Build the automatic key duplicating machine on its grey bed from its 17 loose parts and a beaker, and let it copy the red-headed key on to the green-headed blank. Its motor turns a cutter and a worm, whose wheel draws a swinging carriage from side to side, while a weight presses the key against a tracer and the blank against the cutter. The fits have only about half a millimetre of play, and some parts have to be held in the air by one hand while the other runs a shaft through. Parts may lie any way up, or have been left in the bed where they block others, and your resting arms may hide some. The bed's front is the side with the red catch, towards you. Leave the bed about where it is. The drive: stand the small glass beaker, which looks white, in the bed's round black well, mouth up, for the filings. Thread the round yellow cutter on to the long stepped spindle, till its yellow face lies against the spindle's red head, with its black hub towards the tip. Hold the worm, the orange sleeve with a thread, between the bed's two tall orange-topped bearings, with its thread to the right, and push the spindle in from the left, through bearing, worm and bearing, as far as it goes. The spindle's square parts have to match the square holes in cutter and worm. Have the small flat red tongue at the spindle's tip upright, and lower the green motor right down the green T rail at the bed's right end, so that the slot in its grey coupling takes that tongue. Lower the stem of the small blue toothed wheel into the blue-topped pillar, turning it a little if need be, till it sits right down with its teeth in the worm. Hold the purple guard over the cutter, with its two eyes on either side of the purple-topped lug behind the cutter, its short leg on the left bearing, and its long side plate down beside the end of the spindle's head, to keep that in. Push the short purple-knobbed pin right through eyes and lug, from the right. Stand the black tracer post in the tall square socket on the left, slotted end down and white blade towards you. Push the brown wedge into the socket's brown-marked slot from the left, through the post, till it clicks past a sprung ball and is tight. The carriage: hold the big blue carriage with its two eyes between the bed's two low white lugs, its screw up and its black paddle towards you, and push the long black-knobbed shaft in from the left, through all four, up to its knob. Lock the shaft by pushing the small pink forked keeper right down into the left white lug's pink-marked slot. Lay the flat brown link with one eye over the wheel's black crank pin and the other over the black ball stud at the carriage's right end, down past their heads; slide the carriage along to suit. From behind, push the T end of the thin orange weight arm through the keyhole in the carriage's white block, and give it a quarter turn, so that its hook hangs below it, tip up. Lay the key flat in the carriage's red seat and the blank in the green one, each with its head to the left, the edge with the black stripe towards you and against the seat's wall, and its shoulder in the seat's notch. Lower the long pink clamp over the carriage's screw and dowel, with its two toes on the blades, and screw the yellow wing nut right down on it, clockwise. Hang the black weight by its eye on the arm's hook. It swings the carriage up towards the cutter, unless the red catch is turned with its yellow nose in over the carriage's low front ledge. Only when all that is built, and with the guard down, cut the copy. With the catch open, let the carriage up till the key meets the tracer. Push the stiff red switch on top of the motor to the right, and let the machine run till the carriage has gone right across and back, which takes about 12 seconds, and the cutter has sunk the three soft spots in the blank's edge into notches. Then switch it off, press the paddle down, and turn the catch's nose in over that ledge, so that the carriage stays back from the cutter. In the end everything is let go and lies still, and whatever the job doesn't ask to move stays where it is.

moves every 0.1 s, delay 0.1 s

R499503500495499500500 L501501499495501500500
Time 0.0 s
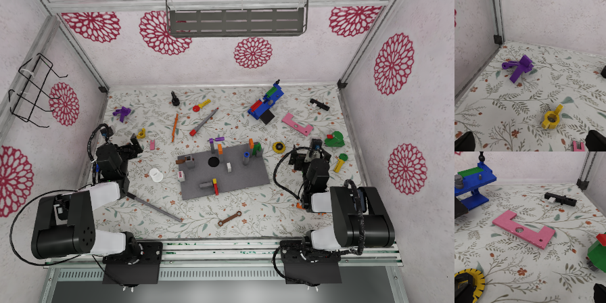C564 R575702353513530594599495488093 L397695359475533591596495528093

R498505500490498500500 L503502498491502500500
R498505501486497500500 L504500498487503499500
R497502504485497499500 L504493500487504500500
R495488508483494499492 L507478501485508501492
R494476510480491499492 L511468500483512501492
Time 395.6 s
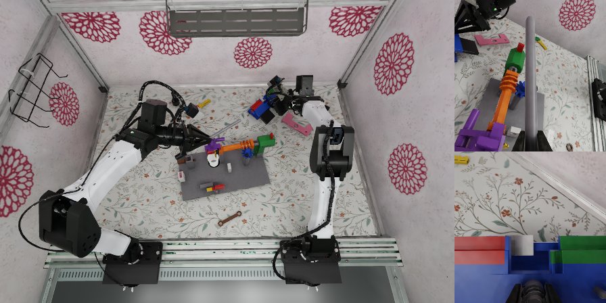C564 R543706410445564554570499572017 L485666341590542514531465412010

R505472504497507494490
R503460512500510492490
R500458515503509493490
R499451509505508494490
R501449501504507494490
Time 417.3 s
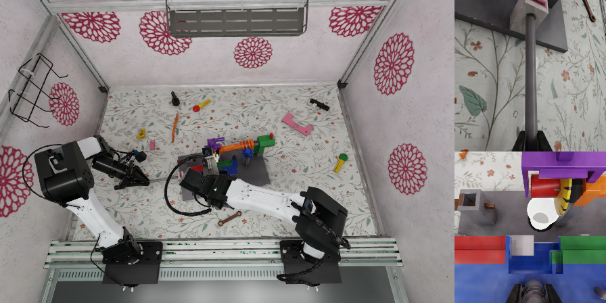C564 R484697323488578562598499520017 L421717320576562480517452414009

L495501498
L497502498
L499502498
L499501498
hold
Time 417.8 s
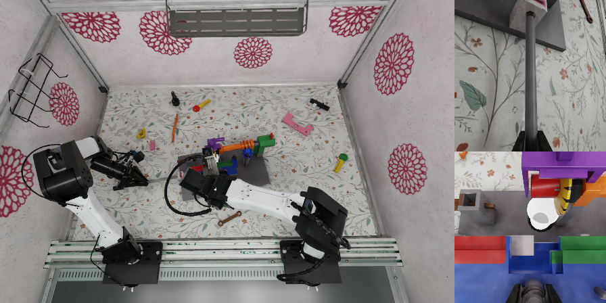C564 R484697323488578562598499520017 L420717320577560480516450415009

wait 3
L500501499
L502501499
L502501499
L501501499
L501501499
L501501499
L501501500
L501501500
L500502500
hold
hold
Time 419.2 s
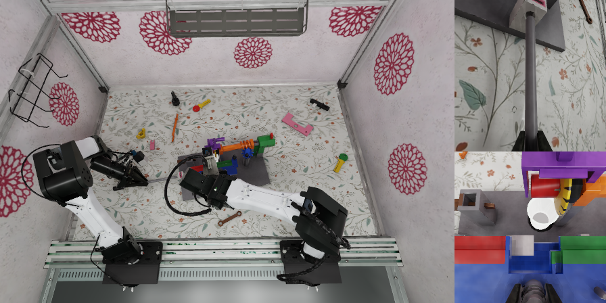C564 R484697323488578562598499520017 L420717320577560480517450415009

hold
hold
hold
hold
hold
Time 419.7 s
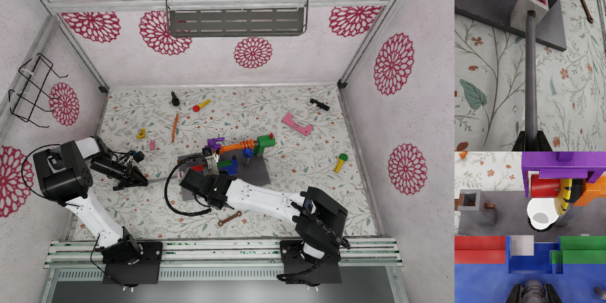C564 R484697323488578562598499520017 L420717320577560480517450415009

hold
L502500500
L503500500
L504500501
L504500501
L505499502
L506499502
L507498503
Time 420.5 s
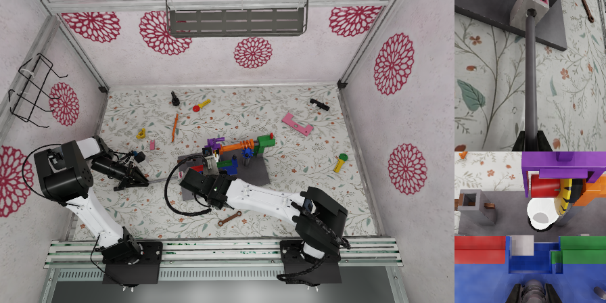C564 R484697323488578562598499520017 L421718320577561479517449415009

L508498503
L508497503
L508497503
L507496504
L507496504
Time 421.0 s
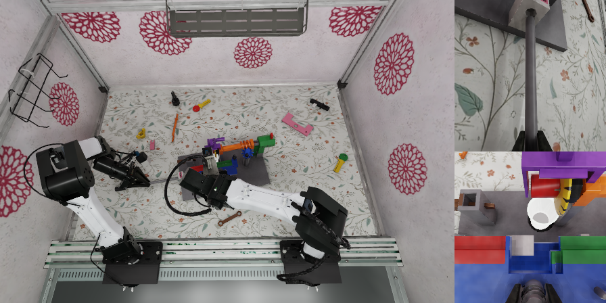C564 R484697323488578562598499520017 L422718319576561478517449416010

L507496504
L507496504
L507496504
L507496504
L507496504
L507496504
L507496504
L507496504
L507496504
L507496504
L507496504
L504496503
L501495502
L501495502
L498495502
L496495501502500499491
L494496501
L492496502502500500491
L493496502
L493496502
L494496501
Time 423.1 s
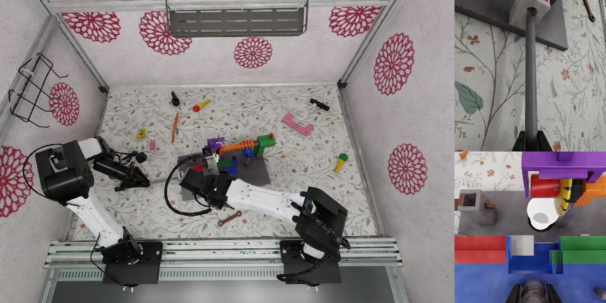C564 R484697323488578562598499520017 L421718319576561479517449416009

L495496501
L495496501
L495496501
L496496500
L498497499
L499498499
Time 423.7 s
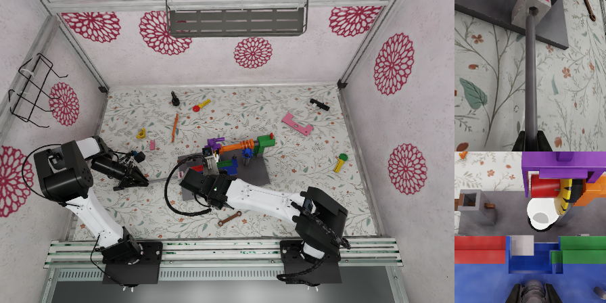C564 R484697323488578562598499520017 L420718320576561480517450415009

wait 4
L501500500
L503500500
L503500500
L503500500
L502500500
L502500500
hold
hold
hold
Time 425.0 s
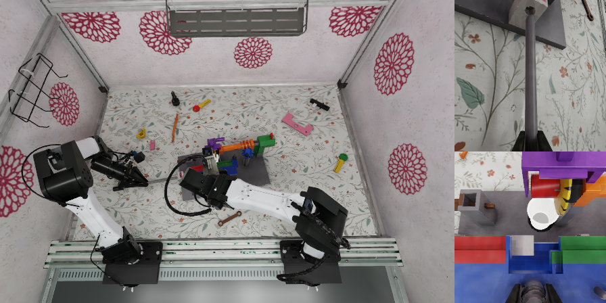C564 R484697323488578562598499520017 L420717319576561479517449415009

hold
hold
hold
hold
hold
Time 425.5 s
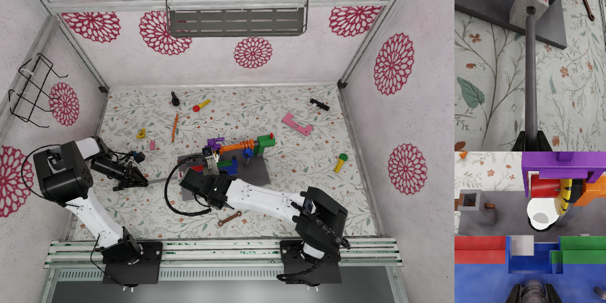C564 R484697323488578562598499520017 L420718319576562479518450415009

hold
hold
L501500501
hold
hold
hold
hold
L502499501
L502498501
L502498501
L501498501
L501498501
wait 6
L501500500
L502500500
L503500501
L504500501
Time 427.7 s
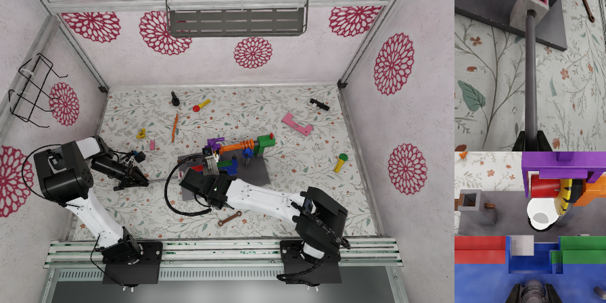C564 R484697323488578562598499520017 L421717320576561480517450415010

L504500501
L504500501
L504501501
L504502501
L505502500
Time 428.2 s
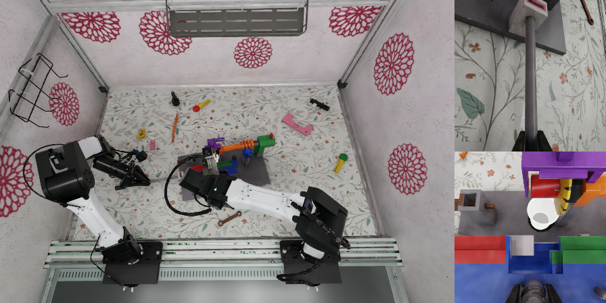C564 R484697323488578562598499520017 L422717320576561479517450415010

L506502500
L504502500
L503502500
L501502499
L501502499
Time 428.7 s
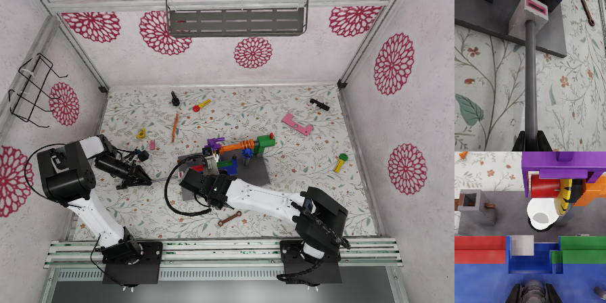C564 R484697323488578562598499520017 L424717320576562479517450415010

L501502499
L501502500
hold
hold
hold
L506501502
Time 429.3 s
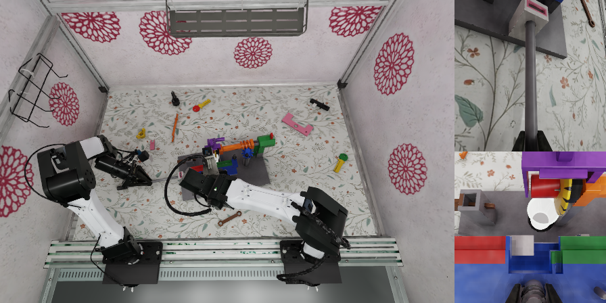C564 R484697323488578562598499520017 L424717320576561480518450415010

L512501505500499500491
L517501506
L518501506
L512501505
L510501504
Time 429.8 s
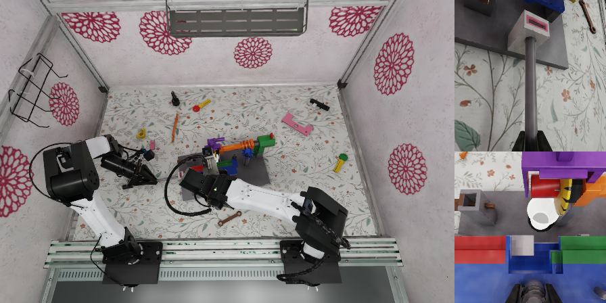C564 R484697323488578562598499520017 L430717322576561479517450415010

L509501504
L510500504
L507500503
L506501503
L506501503500500500491
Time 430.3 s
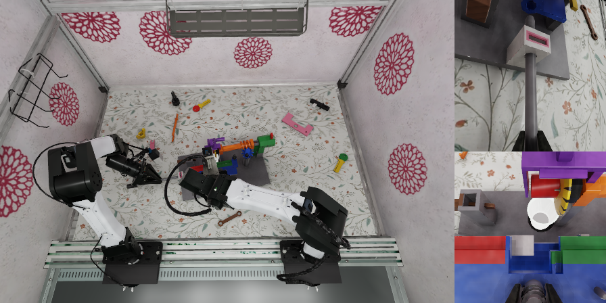C564 R484697323488578562598499520017 L433717322576561480518450416010

L506501503
L507501503
L507500502500501500491
L505500501
L502500501
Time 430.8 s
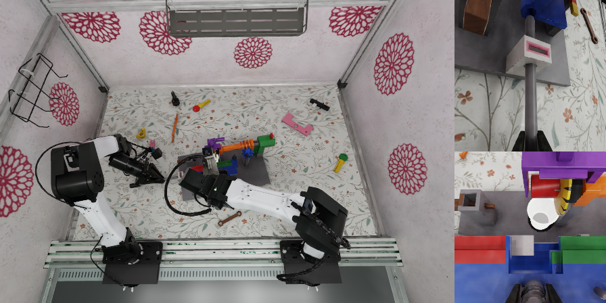C564 R484697323488578562598499520017 L436717323577561479517449415010

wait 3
L501500501
L503500501
L504500501
L504501501
L504501501
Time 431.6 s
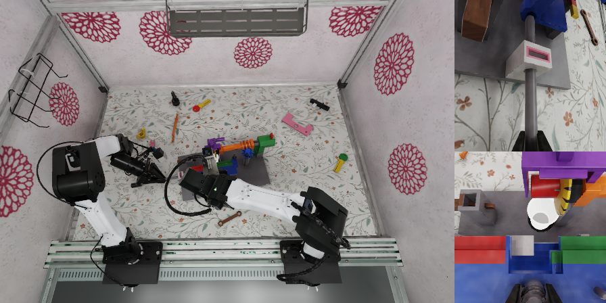C564 R484697323488578562598499520017 L437717323577561479517449416010

L504501502
L505500501
L505500501
L504500500
L502501500
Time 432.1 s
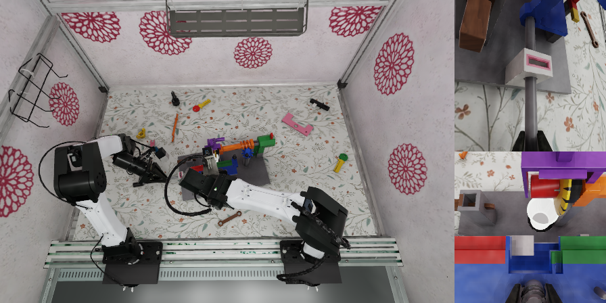C564 R484697323488577562598499519017 L439717323576561479517449415010

hold
hold
hold
L503501500
L506500501
L508500501
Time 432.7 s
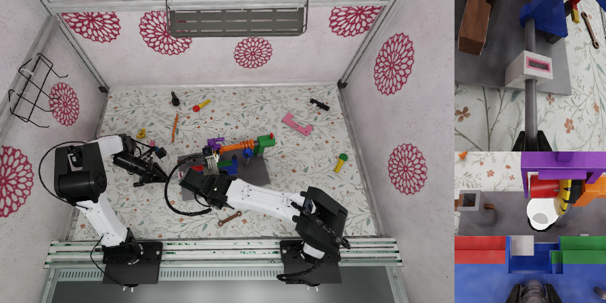C564 R484697323488577562598499519017 L440717324576561479517449415010

L507500501
L504500500
hold
hold
hold
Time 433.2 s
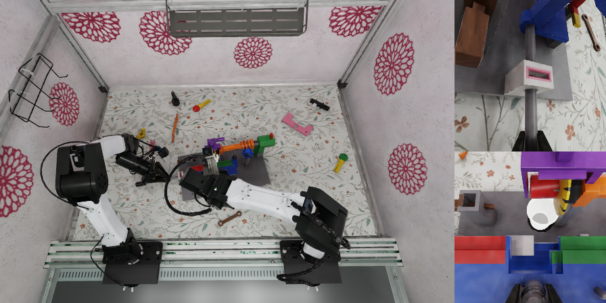C564 R484697323488577562598499519017 L441717324576561479517450415010

L500500500500500500522
L500500500500500500522
L500500500500500500517
hold
hold
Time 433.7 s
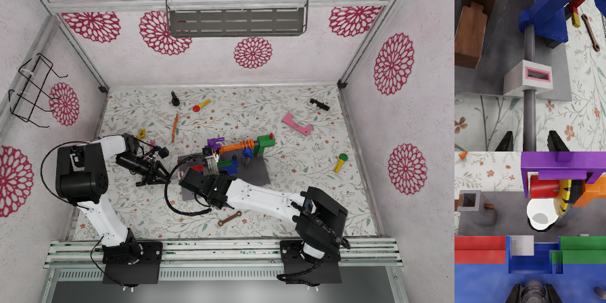C564 R484697323488577562598499519017 L442717324576561479517449415030

hold
L491493499499501500500
L482485497498502499500
L474478500498502500500
L467476503498501501500
L462479501494497505500
L459482498491492509500
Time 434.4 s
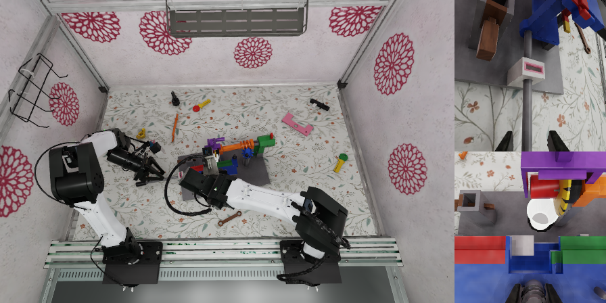C564 R484697323488577562598499519017 L435710326578559480518449416030

L461487491487488512495
L464489485486485513495
L469492482484484514490
L472496478483483513493
L475501477481482512489
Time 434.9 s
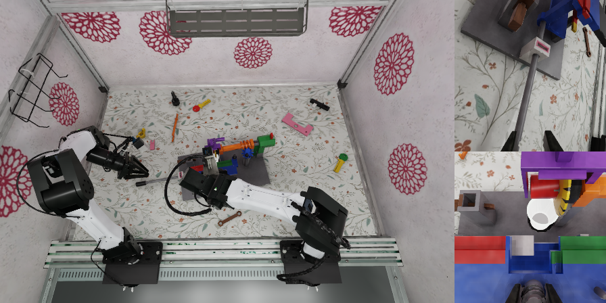C564 R484697323488577562598499519017 L423704325575565489539443427021

L475503477481482512492
L476504478482481512491
L477506479483481513495
L478508480484480512491
L478510482484480513494
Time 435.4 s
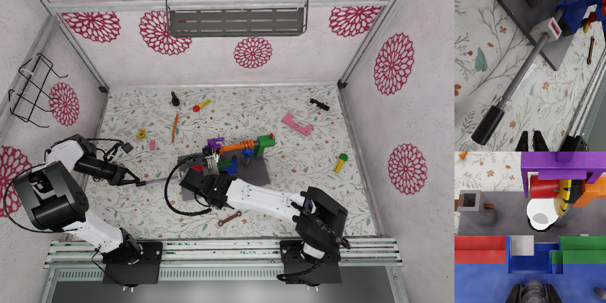C564 R484697323488577562598499519017 L417702317571570495560436452003

L477512484485479512500
L477513485485479512500
L478514487486480512500
L480515488487481511500
L480518493489483511500
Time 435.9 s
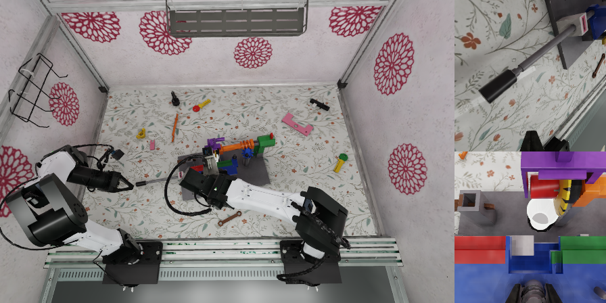C564 R484697323488577562598499519017 L412704312565576502575436481000

L479520497491483511500
L481522505493488509500
L483523509495492508500
L485523511497496507500
L487523509496498505500
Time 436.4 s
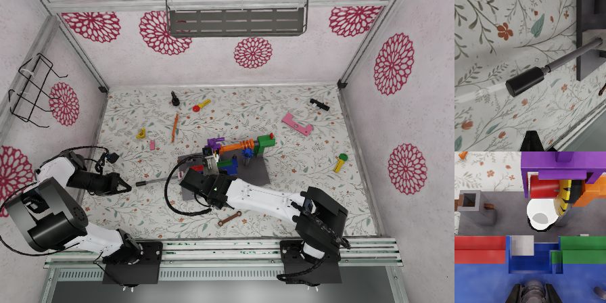C564 R484697323488577562598499519017 L409708312560580507580440499000

L489520505496499505500
L490517504496500504500
L491516504497501504500
L492517505496502504500
L492518506496502504500
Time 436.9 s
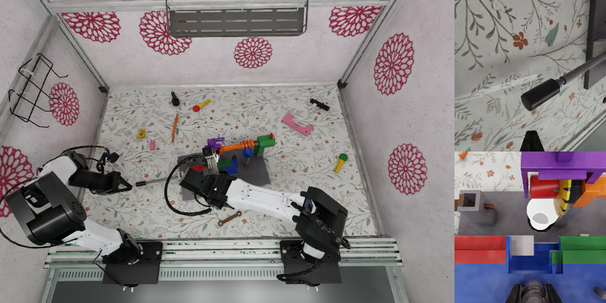C564 R484697323488577562598499519017 L408712314560580507580440502000

L491517507497502504500
L490513506498502504500
L490510504498502505500
L491509503498502505500
L491509502498502504500
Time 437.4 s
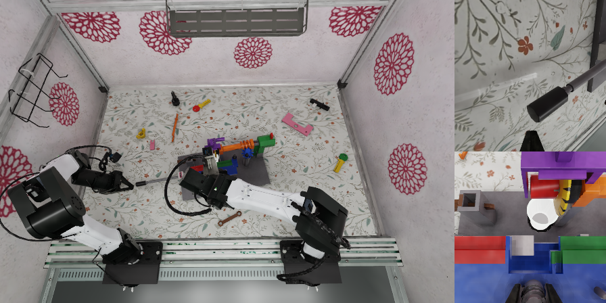C564 R484697323488577562598499519017 L408714316560579505580439502000

L491509502498501504500
L492508501499501504500
L494505500499501503500
L496502500
L498501500
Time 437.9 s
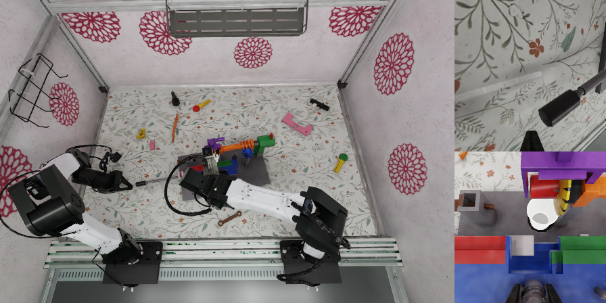C564 R484697323488577562598499519017 L406716316558582504582442502000

hold
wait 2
L505500501
L510500503500498500500
L514500504
L517499503
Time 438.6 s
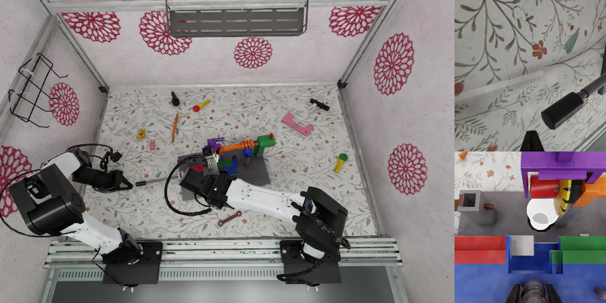C564 R484697323488577562598499519017 L406717317557582503582443502000

L516497502
L514496503502498499500
L513495504503498499500
L514495503503499498500
L516494502502500497500
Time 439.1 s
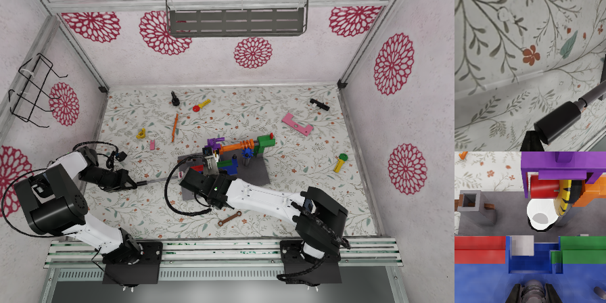C564 R484697323488577562598500519017 L410718317555583502583445503000

L516493501502500497500
L514493501503500497500
L512493501503499497500
L509493501503499497500
L509494501503499496500
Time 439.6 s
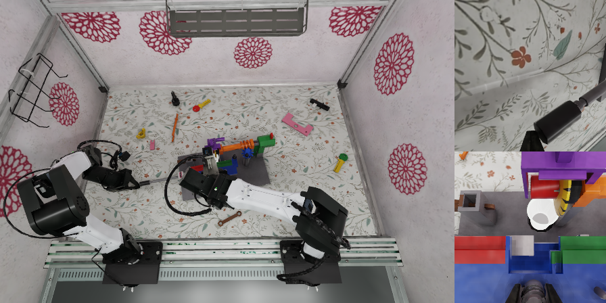C564 R484696323488577562598500519017 L412718318555584501584445503000

L509494501503499496500
L508494501503499496500
L507494501503499497500
L505495502
L503498501
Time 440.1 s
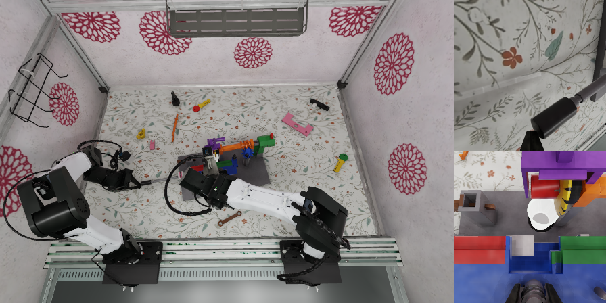C564 R484696323488577562598500519017 L414717318557582503582443502000

hold
hold
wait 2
L504500501
L507500503500499500500
L509500504
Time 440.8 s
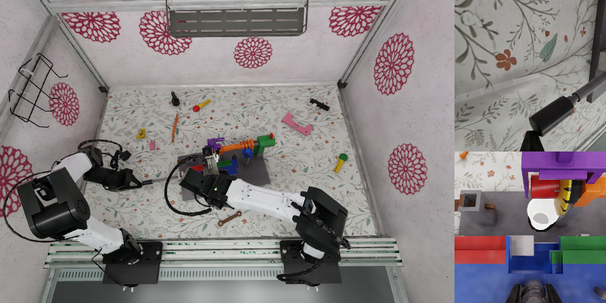C564 R484696323488577562598500519017 L415716318557582504582443502000

L506499504
L505499503
L506499502
L508499501500500500500
L508499502
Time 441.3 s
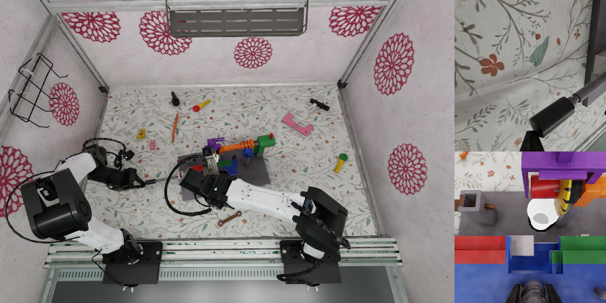C564 R484696323488577562598500519017 L418716319558582504582442503000

L504499502
L502499501
L500499501
hold
hold
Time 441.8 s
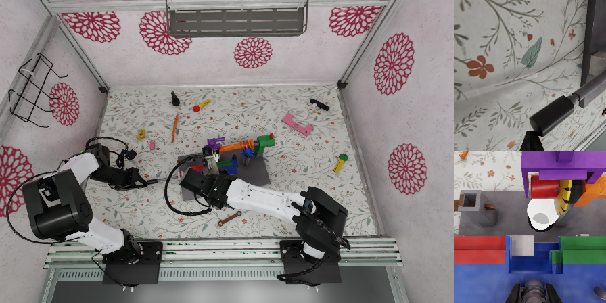C564 R484697323488577562598500519017 L420716319558581503581442503000

hold
L503500503
L507500504
L509500505501499500500
L506500504
L505500503
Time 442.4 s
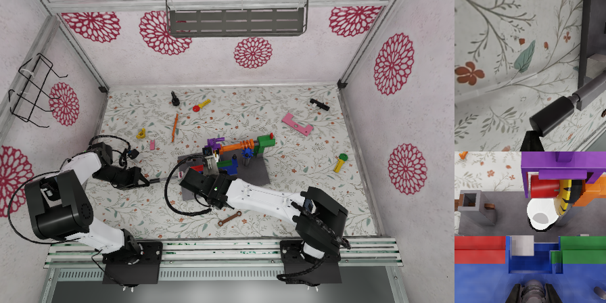C564 R484697323488578562598500519017 L422716319558582503582442502000

L505500502500500500500
L508500501
L508500501
L505500501
L501500502
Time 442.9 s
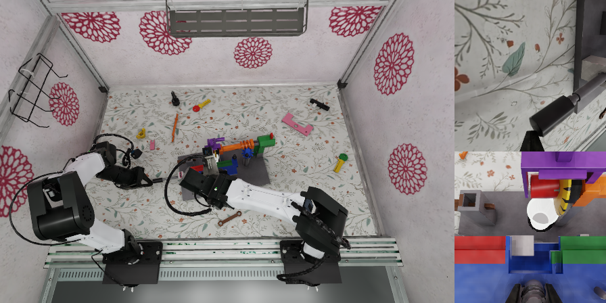C564 R484697323488578562598500519017 L425716320558582503582442502000

hold
hold
hold
L504500503
L508500505501498500500
L508500505
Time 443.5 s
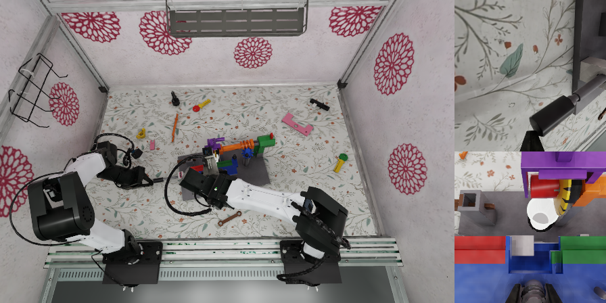C564 R484697323488578562598500519017 L426716320558582503582442502000

L509500504
L508500504
L509500503
L508500503500500500500
L508500502
